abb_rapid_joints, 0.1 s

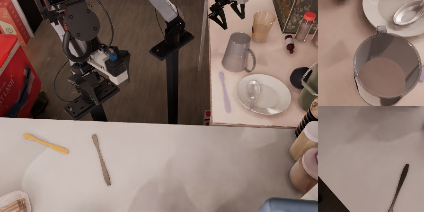R joints -14 76 97 -84 -6 -12, 270 -268 303, 46 -1 -89, -1 -100 0, 92. L joints 51 55 43 -49 37 48, 220 329 164, 72 -8 -69, -12 -99 -2, 92. Camera 670 -468 777, -47 41 -79, 70 71 -4
T_ROB_R: MoveAbsJ [-13.7,76.1,97.2,-84.0,-6.0,-11.9], vmax, fine, tool0;
T_ROB_R: g_MoveTo 92.2;
T_ROB_L: MoveAbsJ [50.9,54.7,43.3,-48.7,37.3,47.9], vmax, fine, tool0;
T_ROB_L: g_MoveTo 92.2;

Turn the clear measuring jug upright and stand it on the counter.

T_ROB_L: MoveAbsJ [43.2,55.4,41.1,-43.7,33.0,40.6], vmax, fine, tool0;
